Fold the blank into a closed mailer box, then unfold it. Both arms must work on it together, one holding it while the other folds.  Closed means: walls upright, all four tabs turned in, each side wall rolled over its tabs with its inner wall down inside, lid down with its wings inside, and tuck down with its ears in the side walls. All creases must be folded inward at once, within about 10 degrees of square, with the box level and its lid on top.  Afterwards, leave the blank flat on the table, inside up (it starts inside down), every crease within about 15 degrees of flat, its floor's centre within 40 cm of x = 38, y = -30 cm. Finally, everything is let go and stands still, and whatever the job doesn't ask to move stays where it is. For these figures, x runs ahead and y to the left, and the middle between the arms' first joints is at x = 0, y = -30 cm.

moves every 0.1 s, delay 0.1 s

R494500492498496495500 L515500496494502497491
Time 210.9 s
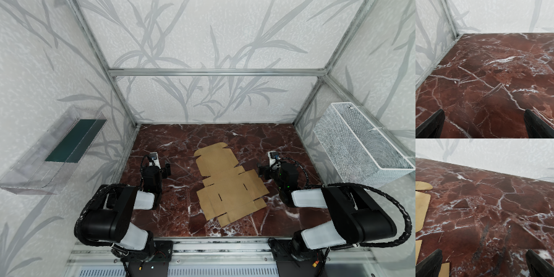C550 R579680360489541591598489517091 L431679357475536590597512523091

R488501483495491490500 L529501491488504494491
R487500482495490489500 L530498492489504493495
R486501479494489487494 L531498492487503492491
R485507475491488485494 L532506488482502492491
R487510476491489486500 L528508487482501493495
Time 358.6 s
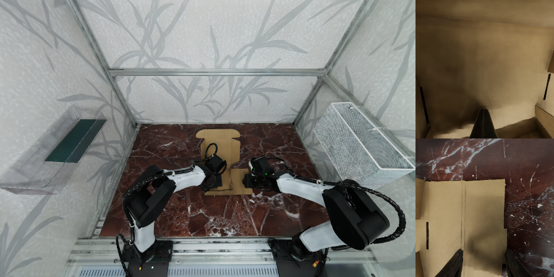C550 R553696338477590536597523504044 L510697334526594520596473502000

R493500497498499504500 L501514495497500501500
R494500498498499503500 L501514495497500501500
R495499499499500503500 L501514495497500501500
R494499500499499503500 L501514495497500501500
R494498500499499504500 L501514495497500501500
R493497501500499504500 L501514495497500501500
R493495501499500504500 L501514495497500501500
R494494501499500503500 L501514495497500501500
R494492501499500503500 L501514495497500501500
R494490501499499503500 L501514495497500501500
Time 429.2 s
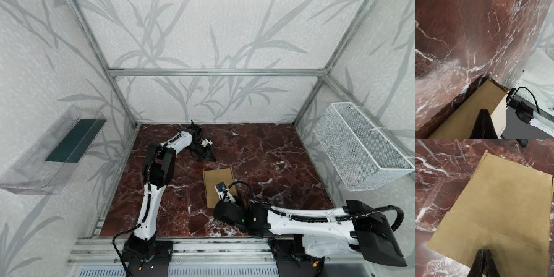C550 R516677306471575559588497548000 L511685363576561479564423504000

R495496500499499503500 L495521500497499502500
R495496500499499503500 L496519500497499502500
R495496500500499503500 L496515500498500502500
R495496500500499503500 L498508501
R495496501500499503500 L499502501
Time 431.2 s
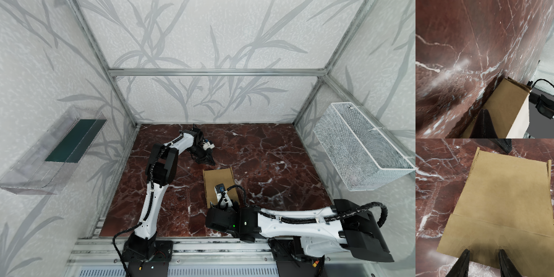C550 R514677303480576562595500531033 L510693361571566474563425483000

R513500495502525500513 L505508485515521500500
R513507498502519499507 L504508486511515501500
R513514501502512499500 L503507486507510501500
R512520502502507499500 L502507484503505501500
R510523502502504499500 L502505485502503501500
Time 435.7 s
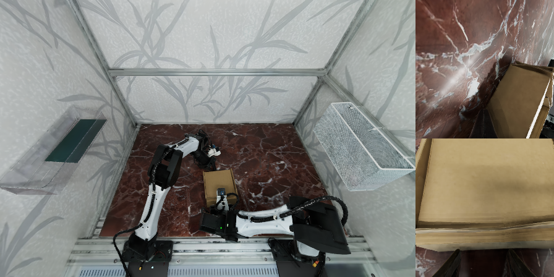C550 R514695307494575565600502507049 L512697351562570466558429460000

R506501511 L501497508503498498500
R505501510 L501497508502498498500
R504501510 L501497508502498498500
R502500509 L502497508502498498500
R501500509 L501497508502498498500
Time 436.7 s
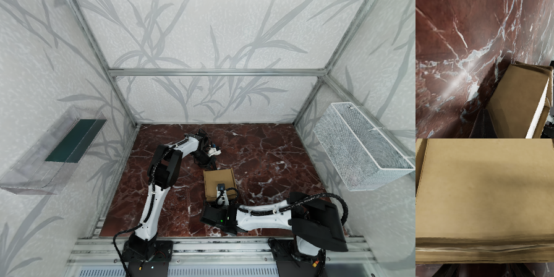C550 R515695312495576565600499509049 L512696353563571469557430457000

R500497507 L499497503
R501497507 L499497503
R501497507 L499497503
R501497507 L499498503
R501497507 L499497503
R501497507 L500498503
R500497507 L499498502
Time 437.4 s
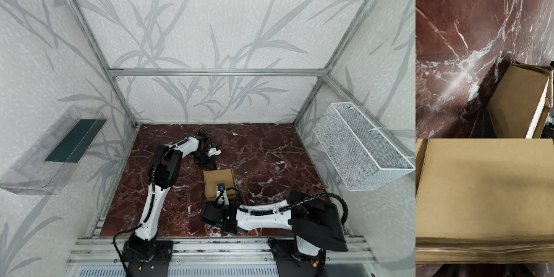C550 R515695312495576565600499509049 L512696353564571469557430458000

R500497506 L499497501
R500497504 L499498500
R499497504 L499498500
R500498503
R500498503
R500498503
R500498503
R500498503
R500498503
R500498503
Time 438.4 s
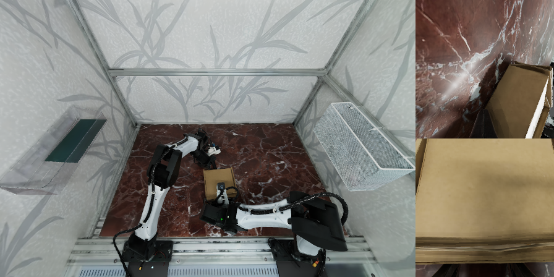C550 R515695313495576565600500508049 L512696354564571470557430458000

R501498503 L501499498
R501498502 L501499498
R501498502 L501499498
R501498502 L501499498
R501498502 L501499498
R501497497502499500500 L501499500
R502497491502497500500 L501500501
R503496485501496500496 L501500503
R504496480501495499500 L500502504
R505481481500488500482 L501503505
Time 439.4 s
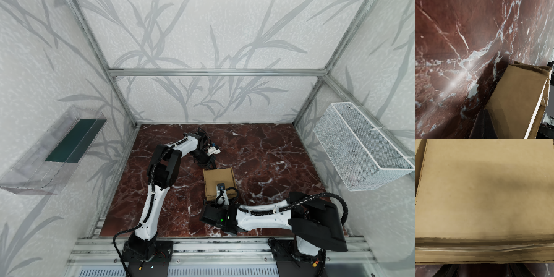C550 R515694312495575566600499509047 L512695353564570468557429460000

R504468481499480500484 L501506508
R504460488498474500478 L502508510504501500500
R499461493497471499485 L502509511505501500500
R499480493495476497492 L501510511505501500500
R497495495495476496492 L501512509504501500500
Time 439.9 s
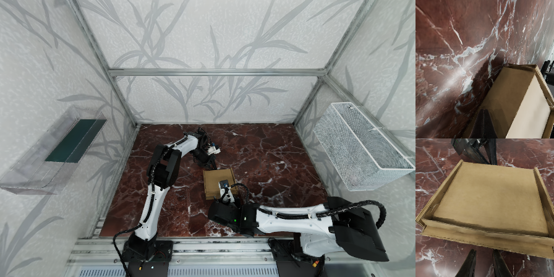C550 R517679312480571567596502527016 L512693353565569467557428461000

R496505497495474496492 L501512508504501500500
R495505501495473498487 L501513507503501500500
R491499504496472501492 L501513507503501500500
R485499498497476503500 L501513506503501500500
R482500495498482505500 L502513504
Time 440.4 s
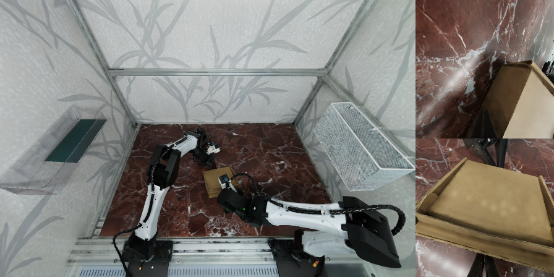C550 R520680316473576560588495546000 L511693354565569469557428461000

R481502494498487506500 L504514502
R483503495498490506500 L504514501
R486506496498493506500 L504514501
R488508495499494505500 L504514500
R489507495499495505500 L503514500
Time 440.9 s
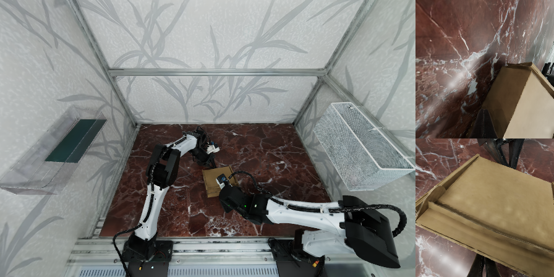C550 R518681316468576556584496554000 L511693355565569470557428460000

R489507496499495506500 L503514500
R489507496499495506500 L503514500
R490507495499495505500 L503514500
R490504495499495505500 L503514500
R490502495498496505500 L504514500
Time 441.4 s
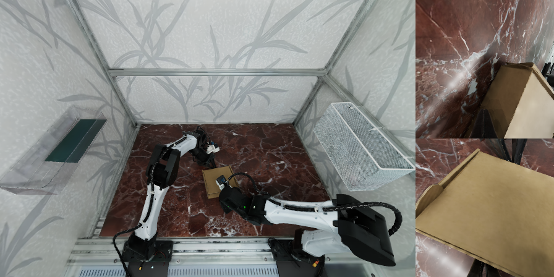C550 R518684317467576556583496555000 L511693355565569470557428460000

R491502494498496505500 L503514500
R491502494498496504500 L503513500
R491501494498496504500 L503511499
R491501494498496504500 L503511499
R491501494498496505500 L503511499
R491501494498496505500 L503511499
R491501494498496504500 L503511499
R491501494498496504500 L503511499
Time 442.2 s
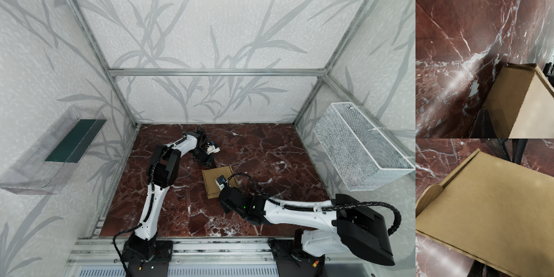C550 R517684317467576556583496555000 L511694355565569469557428460000

R491501494498496504500 L502510499
R491501494498496504500 L501507499
R492501494498496504500 L500506498
R492500494498496504500 L500505499
R492501494498496504500 L500505499
R492501494498496504500 L500505499
R492501494498496504500 L500505499
R492501494498496504500 L500505499
R492501494498496504500 L500504499
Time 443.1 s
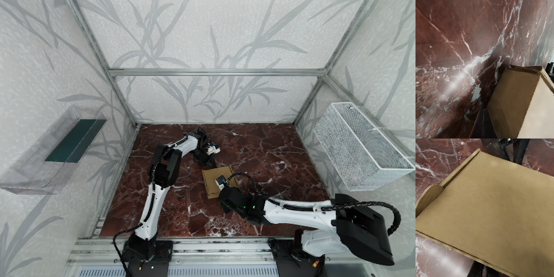C550 R517684317466576556583496555000 L512695355565569469557428459000

R494500495499496503500 L499502499
R496500495499497502500
R498500496
R499500497
R499500497 L498501500
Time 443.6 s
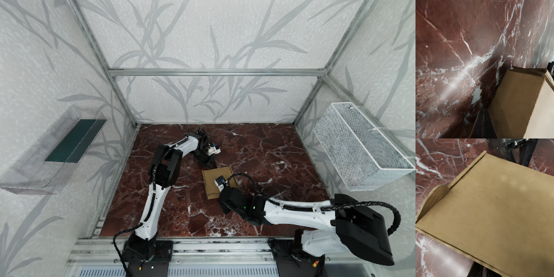C550 R515684316462575555582500557000 L512696354565569469556428459000

R500500497 L498500501
R500500497
R505498490 L496498504
R509495483 L494495508
R514492477 L491492512
R516489473 L489489518
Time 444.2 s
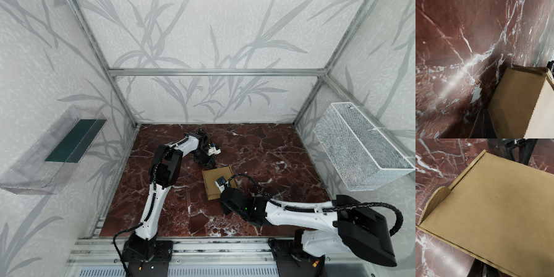C550 R516684315461574554582501558000 L512696354564569467557428460000

R520492472 L488487520503499500500
R524497472498500496500 L486487521503498500500
R528497477500495496500 L482484518509499496500
R530494483502489497500 L479481515515501492500
R529490486504484498500 L478476512520503488500
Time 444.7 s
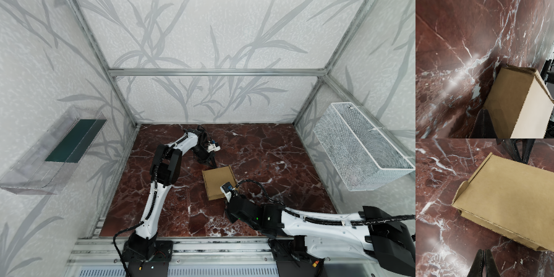C550 R521678307455571555579503561000 L510694357564569466555428458000

R525489487504480499500 L482463516526504483500
R520491490503477499500 L486454521531504480500
R517494491503476499500 L488452522532504479500
R513496492502474500500 L488455521532504479500
R510497490502472501500 L487458520531505479500
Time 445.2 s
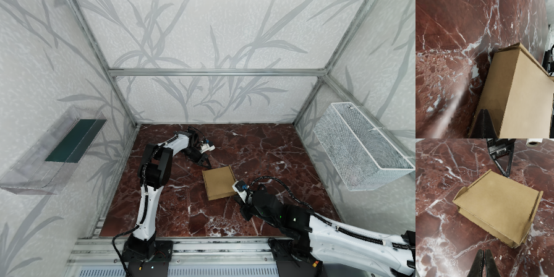C550 R530669308442562553568502573000 L503689356572565475542430442000

R508496489502471502500 L489462514531504481500
R506494486502469503500 L490464508532503483500
R504493484501468504500 L492465503532502485500
R503492482501467505500 L494463505534502485500
R496492491501466507500 L493463509534501485500
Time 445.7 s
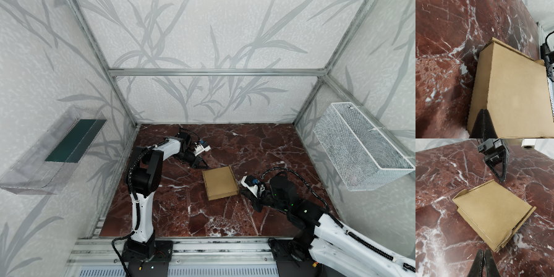C550 R536666313429556543551499586000 L500683352581557485528441425000

R488491500500466509500 L492465509534501485500
R483489509501465511500 L491466508534501486500
R482487512502465514500 L492465506534501486500
R484482514504466516500 L496468498533500488500
R484479515505467517500 L500471491532500489500
